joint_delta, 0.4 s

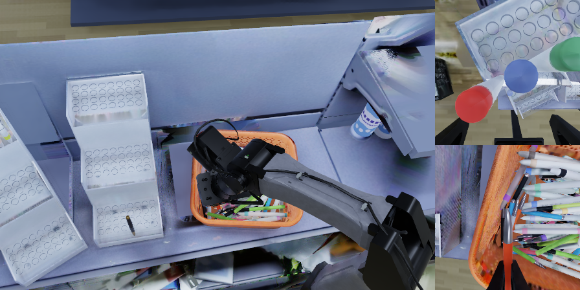R joints 38 84 65 -55 7 33, 252 -129 127, 28 8 -96, 9 -99 -6, 8. L joints 13 77 98 -85 7 12, 270 357 302, 43 -1 -90, -1 -100 1, 92. Camera -75 7 893, 49 -18 -85, -20 -97 9

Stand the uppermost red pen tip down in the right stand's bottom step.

R600532570436646277492
